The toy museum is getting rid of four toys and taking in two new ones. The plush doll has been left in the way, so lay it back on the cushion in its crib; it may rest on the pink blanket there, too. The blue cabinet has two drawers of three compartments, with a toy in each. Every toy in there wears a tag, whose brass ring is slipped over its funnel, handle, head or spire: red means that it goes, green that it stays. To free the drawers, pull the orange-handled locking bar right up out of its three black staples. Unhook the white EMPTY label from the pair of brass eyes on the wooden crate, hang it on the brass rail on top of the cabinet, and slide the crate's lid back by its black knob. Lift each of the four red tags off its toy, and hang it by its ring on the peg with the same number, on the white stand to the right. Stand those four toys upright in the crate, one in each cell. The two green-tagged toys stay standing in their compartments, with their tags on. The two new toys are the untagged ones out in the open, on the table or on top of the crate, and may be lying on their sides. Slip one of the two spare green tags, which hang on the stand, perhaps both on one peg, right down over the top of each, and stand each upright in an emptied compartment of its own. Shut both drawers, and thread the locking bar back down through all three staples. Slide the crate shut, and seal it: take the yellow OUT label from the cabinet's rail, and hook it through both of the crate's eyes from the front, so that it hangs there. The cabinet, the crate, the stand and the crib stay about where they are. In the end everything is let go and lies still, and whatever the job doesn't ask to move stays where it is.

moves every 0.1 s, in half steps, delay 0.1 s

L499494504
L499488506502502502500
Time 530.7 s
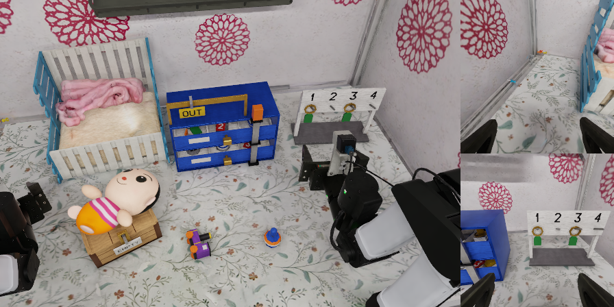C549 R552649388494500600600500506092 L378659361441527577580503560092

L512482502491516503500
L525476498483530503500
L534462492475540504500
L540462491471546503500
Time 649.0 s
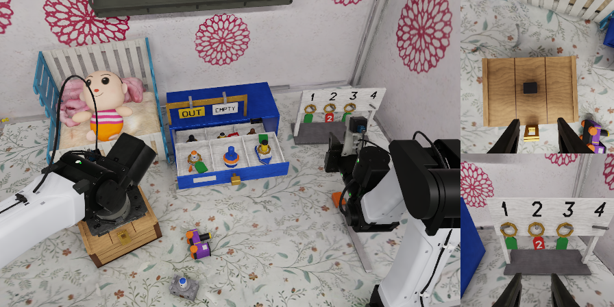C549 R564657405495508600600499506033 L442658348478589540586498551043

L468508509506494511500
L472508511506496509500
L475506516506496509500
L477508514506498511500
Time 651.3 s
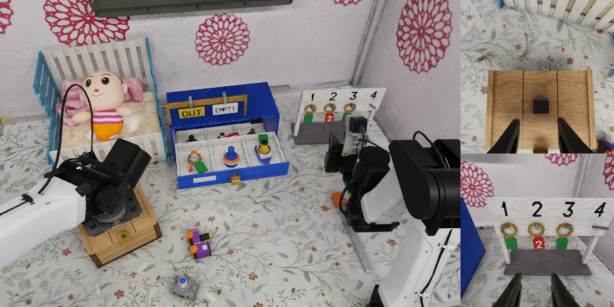C549 R564657405495508600600499506033 L436663351472586542584501554043

L501518514
L504514513
L504516513
L504516513
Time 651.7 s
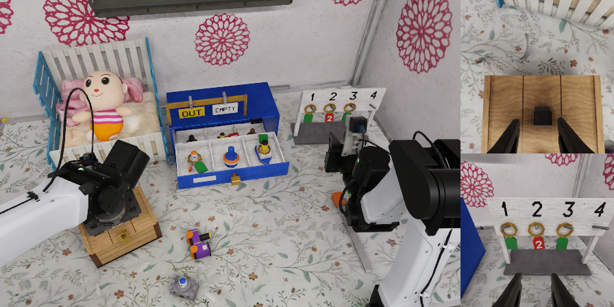C549 R564657405495508600600499506033 L435665352471586542584502554043

L502516511501500494500
L505512507
L507508505
L509506504
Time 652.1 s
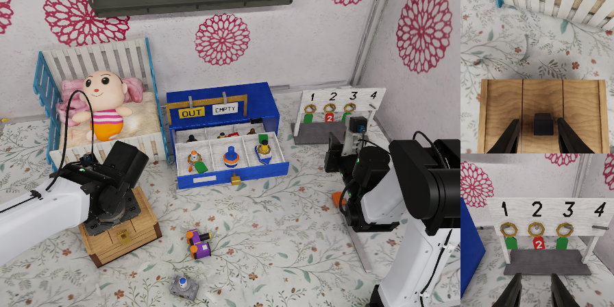C549 R564657405495508600600499506033 L434667354471586542584502554043

L510504502
L508506501
L508506501
L508504501
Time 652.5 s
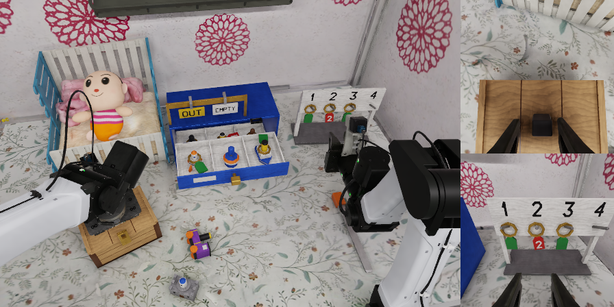C549 R564657405495508600600499506033 L435667354472586542584501554043

L506502501
hold
hold
hold
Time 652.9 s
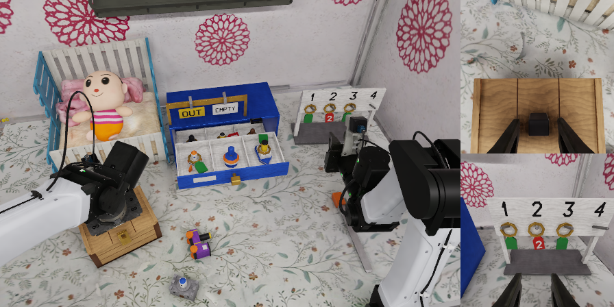C549 R564657405495508600600499506033 L436668354474587542585500553043

hold
hold
L498500500500500502468
L498500500500500502468
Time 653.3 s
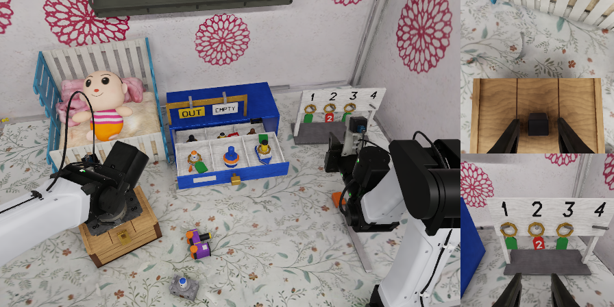C549 R564657405495508600600499506033 L436668354474587542585500553029

L498500500500500502482
L498500500500500500491
L498500500500500502491
L498500500500500502491
L503490509504500501490
L505482515506500499490
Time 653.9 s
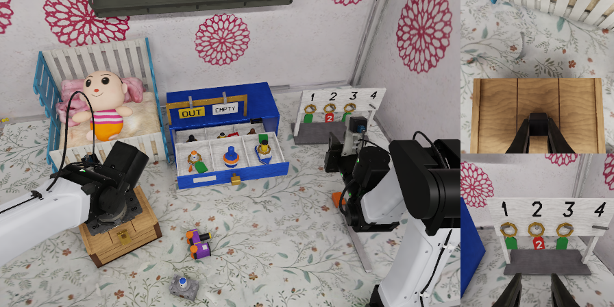C549 R564657405495508600600499506033 L436668354474587542585500553020

L494482533506500499490
L483482552506500499490
L474480566506502499490
L471480570506502499490
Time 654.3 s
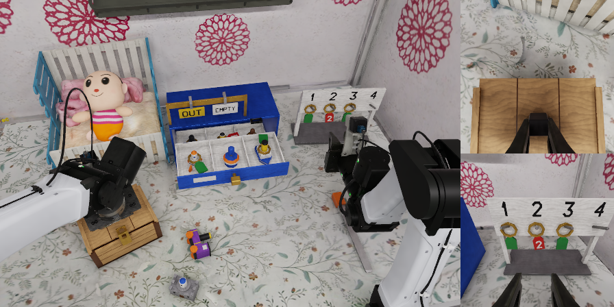C549 R564657405495508600600499506033 L433668359473587542584500554020

L472482568506504499490
L472482566506504499490
L481482549506504499490
L484482546506504499490
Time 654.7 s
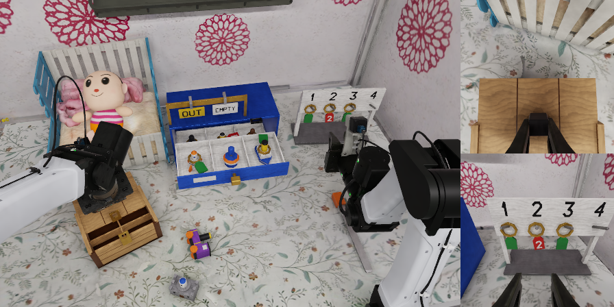C549 R564657405495508600600499506033 L428668366473587542584500554020

L484482544506502499490
L481482547506502499490
L487482538506502499490
L489486530
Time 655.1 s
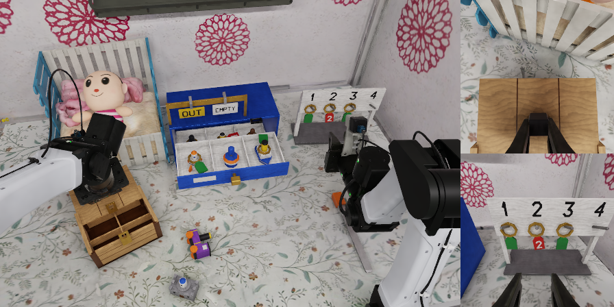C549 R564657405495508600600499506033 L426668371473587542584500554020

L489490527504502501490
L487492526
L485494526
L486498524502502502490
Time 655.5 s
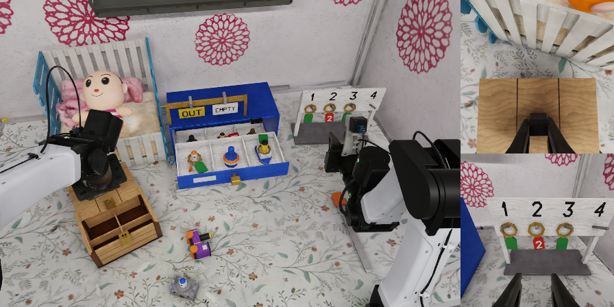C549 R564657405495508600600499506033 L424668373473587542584500554020

L484500524
L484500520
L489502514
L492502511
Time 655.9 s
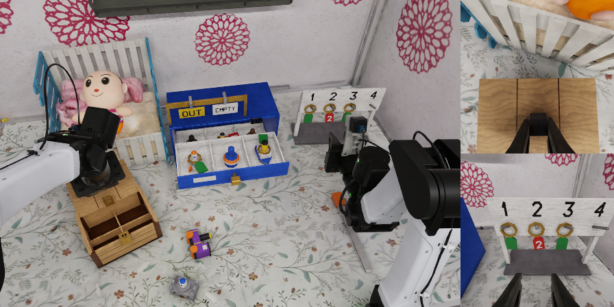C549 R564657405495508600600499506033 L423668375473586542584500554020

L492500511
L492500509
L492502509
L493502507
L495502505
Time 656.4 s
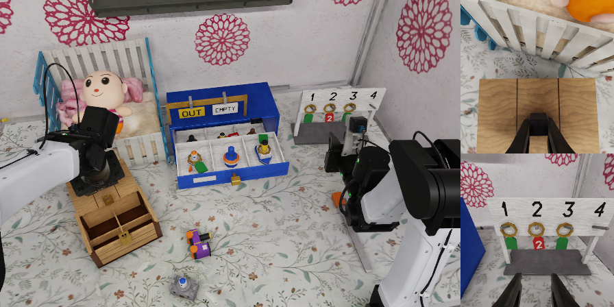C549 R564657405495508600600499506033 L423668376473586543584500554020

L495502503
hold
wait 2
L498500502498500500516
L498502500498500500516
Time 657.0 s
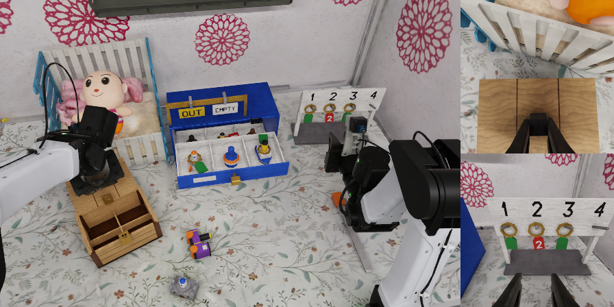C549 R564657405495508600600499506033 L422668376473586543585500553021

L500500500498500500513
L508492499
L509492497
L509492497
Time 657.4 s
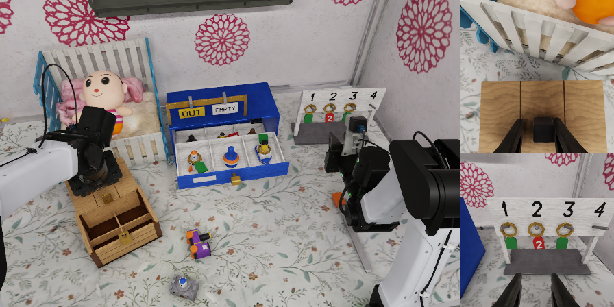C549 R564657405495508600600499506033 L421669376472587542584501554035

L518456477502500500500
L526418456504496503500
L538410436502500502500
L541412428504504503500
